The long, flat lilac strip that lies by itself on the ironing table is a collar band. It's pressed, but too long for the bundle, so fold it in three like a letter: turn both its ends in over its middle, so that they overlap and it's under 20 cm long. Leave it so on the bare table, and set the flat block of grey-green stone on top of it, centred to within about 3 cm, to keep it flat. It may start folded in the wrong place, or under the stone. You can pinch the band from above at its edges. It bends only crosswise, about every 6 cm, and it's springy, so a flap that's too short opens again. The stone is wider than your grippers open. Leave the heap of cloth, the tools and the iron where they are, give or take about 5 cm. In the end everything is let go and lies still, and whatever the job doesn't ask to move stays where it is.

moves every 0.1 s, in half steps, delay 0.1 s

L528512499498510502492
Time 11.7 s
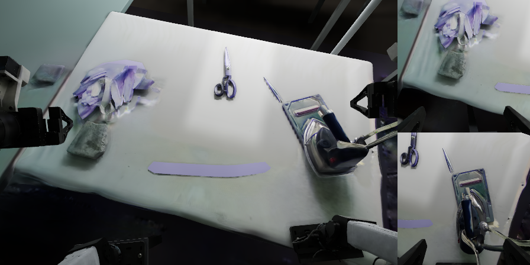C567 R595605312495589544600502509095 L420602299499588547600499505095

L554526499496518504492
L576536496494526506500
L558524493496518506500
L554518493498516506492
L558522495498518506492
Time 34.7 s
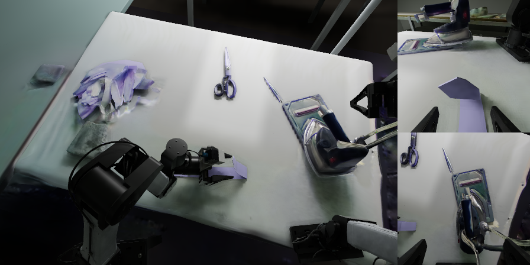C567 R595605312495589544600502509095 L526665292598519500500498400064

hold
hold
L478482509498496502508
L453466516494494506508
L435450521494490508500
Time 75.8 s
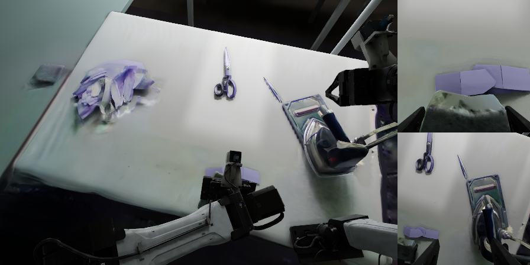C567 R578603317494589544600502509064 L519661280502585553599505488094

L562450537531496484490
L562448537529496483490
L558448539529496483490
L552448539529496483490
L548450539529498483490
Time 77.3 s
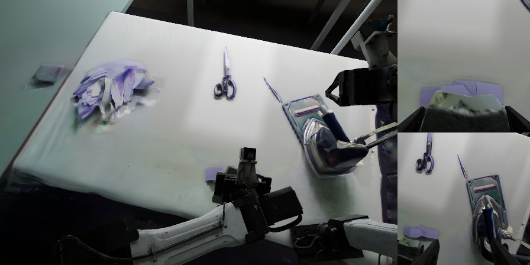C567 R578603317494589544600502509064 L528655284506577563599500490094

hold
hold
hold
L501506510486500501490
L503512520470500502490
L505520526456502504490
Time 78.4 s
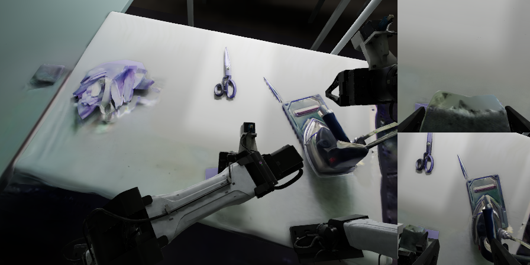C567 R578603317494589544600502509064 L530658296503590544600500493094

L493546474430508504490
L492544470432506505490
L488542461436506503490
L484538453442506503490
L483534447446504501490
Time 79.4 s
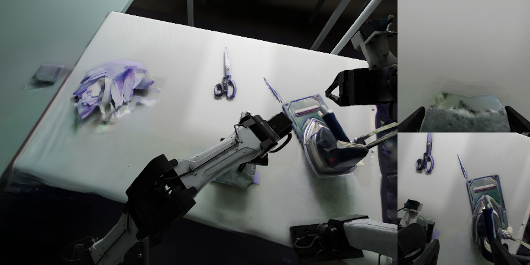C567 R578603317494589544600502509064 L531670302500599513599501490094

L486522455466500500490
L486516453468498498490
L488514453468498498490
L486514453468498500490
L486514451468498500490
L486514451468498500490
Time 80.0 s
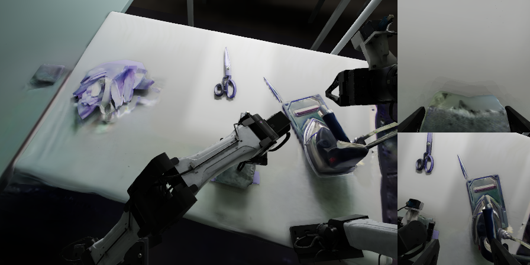C567 R578603317494589544600502509064 L531671302500599511599501489094

L488512453470498500490
L488512457474500501490
L492508462478500501490
L494506470484500499490
L497506476488500499490
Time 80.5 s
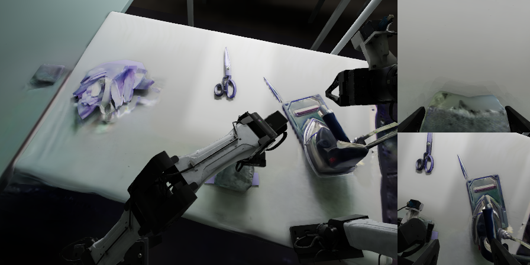C567 R578603317494589544600502509064 L530672299500600503600500490094

L499504484492500500490
L499504490
L498502494
hold
hold
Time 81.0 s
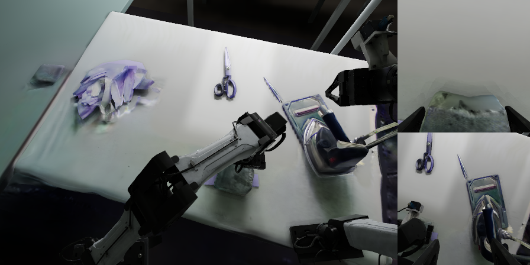C567 R578603317494589544600502509064 L530673297500600499600500490094

hold
hold
L500500500500500500514
hold
hold
hold
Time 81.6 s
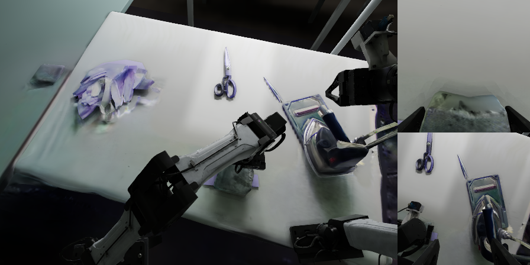C567 R578603317494589544600502509064 L530673296500600498600500490095

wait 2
L501496512
L503494522
L504478530
L504470536
L500466534504502500500
L495466526
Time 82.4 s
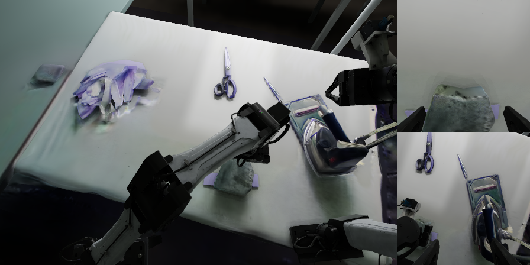C567 R578603317494589544600502509064 L532664300505600500599495491095

L491458514506502496500
L494448508513502485500
L494440502517502477500
L509410512528500463500
L525422527528500465500
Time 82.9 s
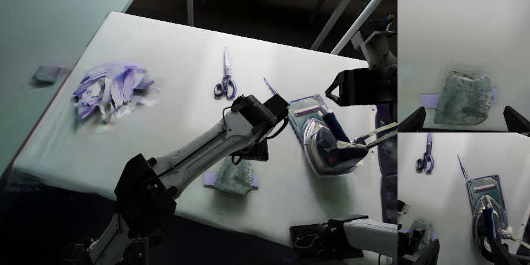C567 R578603317494589544600502509064 L528654298508600501599492490095

L527456529521500477500
L525494529513500489500
L517516525508500494500
L515516523506500496500
L513516523506500496500
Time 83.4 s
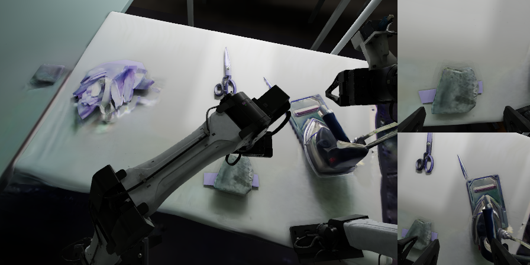C567 R578603317494589544600502509064 L529644299520598508598481489095

L511514521506500498500
L509514514
L504516508
L500512506
L498506502
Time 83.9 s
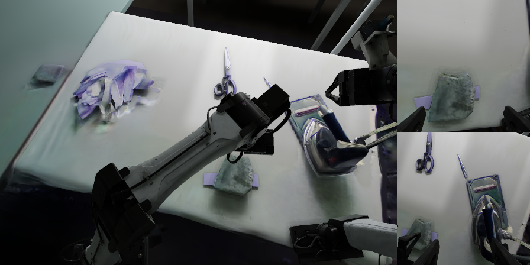C567 R578603317494589544600502509064 L531646301522597511597479489095

L496502502
hold
hold
hold
hold
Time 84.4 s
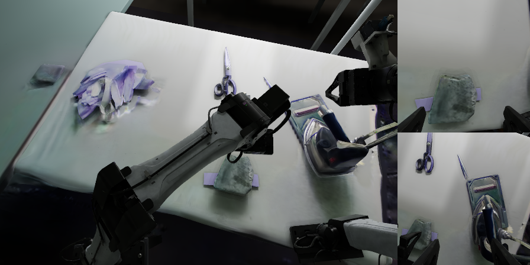C567 R578603317494589544600502509064 L531646302521597511597480489095

hold
hold
hold
hold
hold
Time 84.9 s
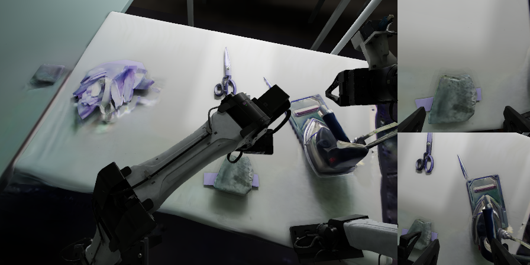C567 R578603317494589544600502509064 L531646302521597511597480489095

hold
hold
hold
hold
hold
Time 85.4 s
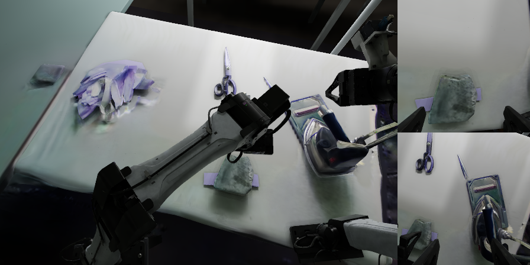C567 R578603317494589544600502509064 L531646302521597511597480489095

done
